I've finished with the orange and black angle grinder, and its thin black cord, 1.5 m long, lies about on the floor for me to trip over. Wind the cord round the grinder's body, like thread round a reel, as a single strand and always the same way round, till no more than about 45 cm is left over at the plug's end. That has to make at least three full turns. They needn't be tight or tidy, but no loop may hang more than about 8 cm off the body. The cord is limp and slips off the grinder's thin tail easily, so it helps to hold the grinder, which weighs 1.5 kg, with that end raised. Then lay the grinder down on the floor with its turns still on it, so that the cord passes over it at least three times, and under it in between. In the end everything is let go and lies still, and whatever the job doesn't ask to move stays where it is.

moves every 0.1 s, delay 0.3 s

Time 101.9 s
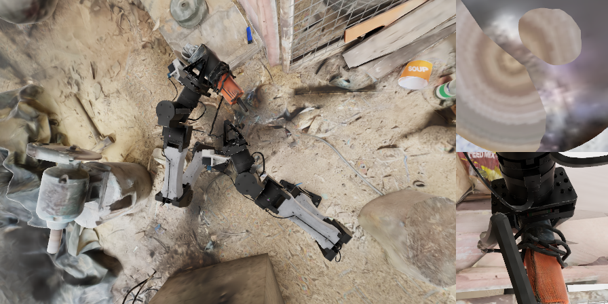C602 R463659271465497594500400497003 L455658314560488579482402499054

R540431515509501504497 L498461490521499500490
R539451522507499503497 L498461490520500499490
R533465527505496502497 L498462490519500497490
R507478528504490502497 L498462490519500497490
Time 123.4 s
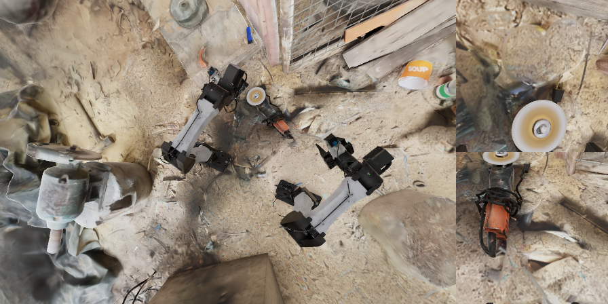C602 R541727256453564561579501561050 L458736313504594534575475561078

hold
hold
hold
hold
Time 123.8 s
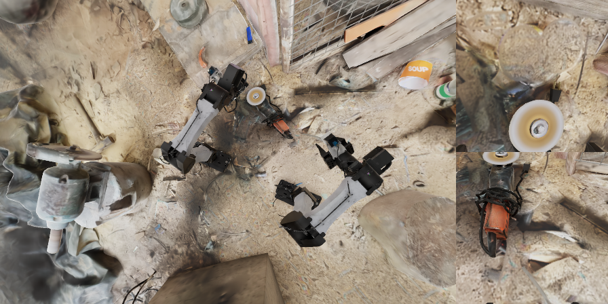C602 R541727256453564561579501561050 L459736313505594534575474560078

hold
hold
hold
hold
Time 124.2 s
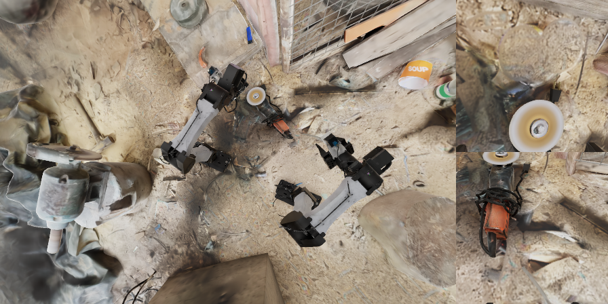C602 R541727256453564561579501561050 L459736313505594534575474560078

hold
hold
hold
hold
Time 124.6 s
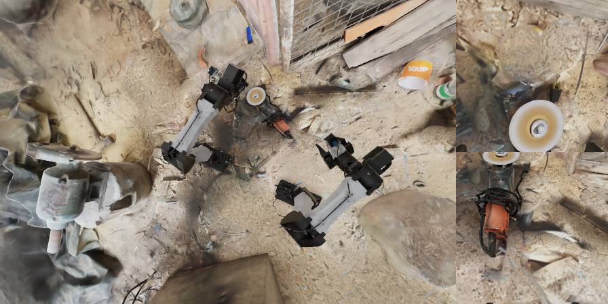C602 R541727256453564561579501561050 L459736313505594534575474560078

done
